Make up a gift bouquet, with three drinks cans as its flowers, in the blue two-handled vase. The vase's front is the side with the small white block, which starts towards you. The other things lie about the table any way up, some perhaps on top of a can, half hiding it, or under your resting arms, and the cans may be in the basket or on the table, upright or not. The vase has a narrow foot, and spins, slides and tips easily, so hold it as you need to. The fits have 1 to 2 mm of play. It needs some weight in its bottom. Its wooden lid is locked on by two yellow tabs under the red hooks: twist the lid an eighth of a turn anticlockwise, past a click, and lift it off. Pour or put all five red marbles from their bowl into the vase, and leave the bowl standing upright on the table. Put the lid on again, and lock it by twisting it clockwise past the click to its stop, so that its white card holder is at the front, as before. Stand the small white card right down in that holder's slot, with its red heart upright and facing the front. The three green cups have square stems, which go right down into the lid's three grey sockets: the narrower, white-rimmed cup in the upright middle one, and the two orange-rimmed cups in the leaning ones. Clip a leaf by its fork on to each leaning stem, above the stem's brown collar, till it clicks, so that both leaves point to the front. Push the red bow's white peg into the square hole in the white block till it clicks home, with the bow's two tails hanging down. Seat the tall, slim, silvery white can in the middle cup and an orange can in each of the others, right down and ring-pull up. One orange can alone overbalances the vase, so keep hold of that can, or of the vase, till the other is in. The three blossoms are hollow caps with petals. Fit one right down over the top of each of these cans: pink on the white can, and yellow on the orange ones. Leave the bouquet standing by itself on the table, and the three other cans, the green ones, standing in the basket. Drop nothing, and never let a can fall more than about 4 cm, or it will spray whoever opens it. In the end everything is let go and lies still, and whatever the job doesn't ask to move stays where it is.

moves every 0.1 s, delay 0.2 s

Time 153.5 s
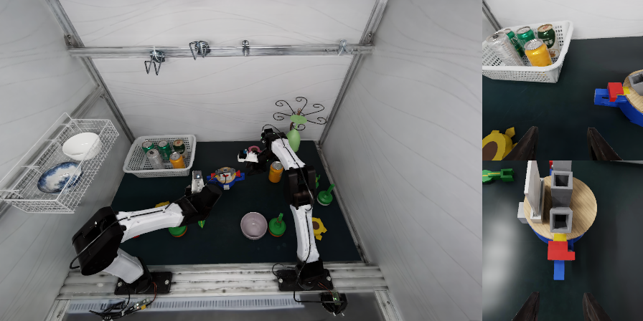C549 R505694400438578495490498599041 L442683371466547581594522527045

R502506499 L419504463465472499500
R501504500 L423505456463468498500
L426507451461465497500
L435515449459462497500
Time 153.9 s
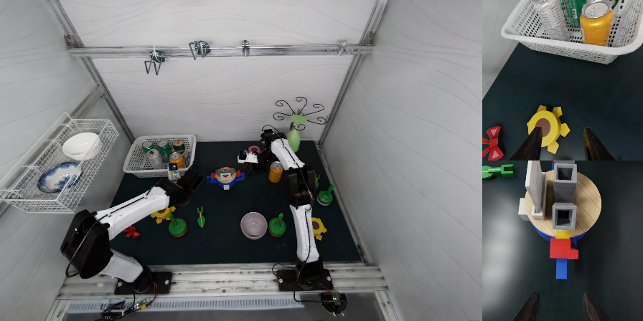C549 R506696399440580494489499599041 L417682366448569550584530546040

L441520447457461496500
R500498501 L451526450457462497500
L459527454459464497500
L470530460463470499500
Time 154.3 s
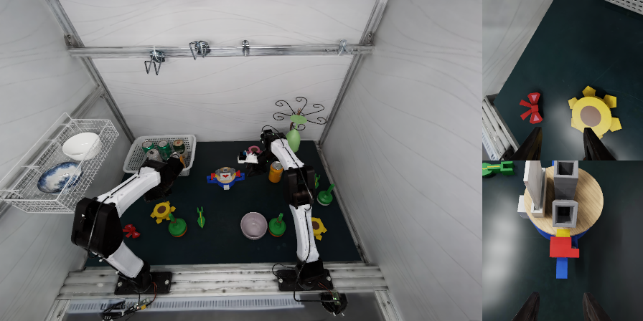C549 R506696399440580494489499599041 L397689356442581498563547562040

L477531465466475500500
L485525471473482501500
L489519477478487501500
L493508481485492501500
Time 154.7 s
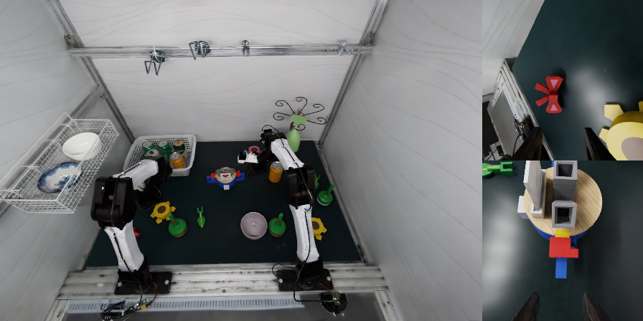C549 R506696400440580494489499599041 L388703348451575456548566558040

L495500485488495502500
L496494487491497502500
L497492489492498502500
L497491489493498502500
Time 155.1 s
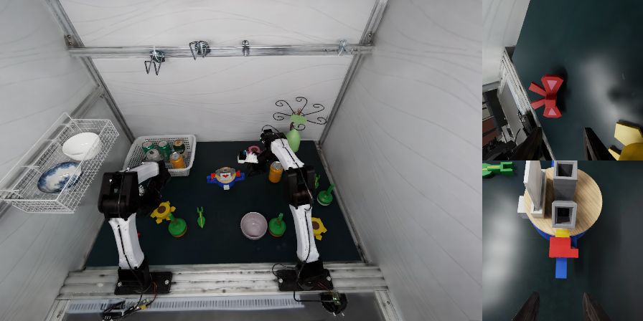C549 R506696400440580494489499599041 L387708346454571447545570555040

L497491489493498502500
L497491489493498502500
L497491489492498502500
L497492490493498502500
L498493492494499501500
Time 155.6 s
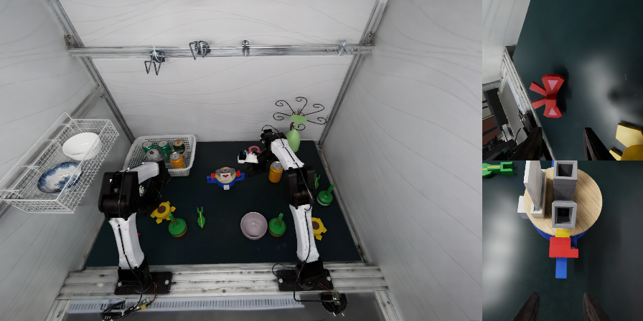C549 R506696400440580494489499599041 L387707345454570446544571555040

L499494494496500501500
L499496497
L499497499
hold
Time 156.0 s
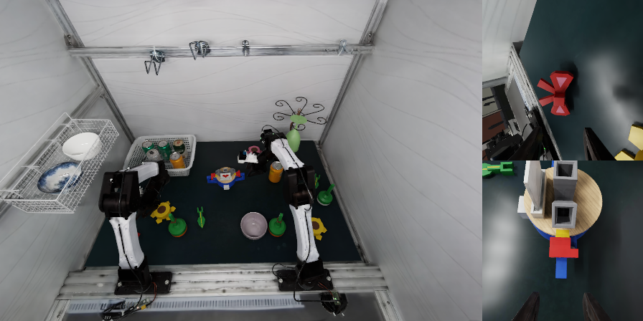C549 R506696400440580494489499599041 L386706343454567442543574552040

hold
hold
hold
R498501501500502501500 L498501499501502498500
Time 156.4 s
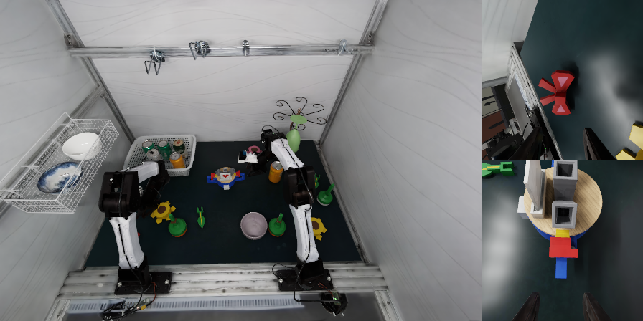C549 R506696400440580494489499599041 L386706343454567442543574552040

R496502502501503501500 L496504499503504496500
R492508502501503501500 L490509495505506496500
R488511502501503501500 L485514493508506496500
R484511502502503501500 L483517494510505497500
R483510501502502501500 L484519498511504498500
R487507501502502501500 L488518503510504499500
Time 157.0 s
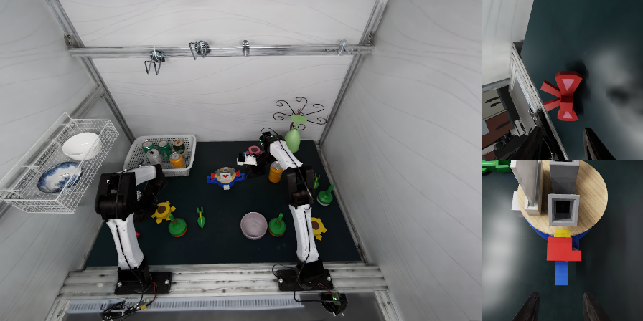C549 R504701399440580494490500599041 L383708337455567441547574549040

R490506502502502501500 L491516505509504500500
R493507501501502501500 L493513506509503500500
R494508500500502500500 L493511504508502501500
R494508498 L493509504508502501500
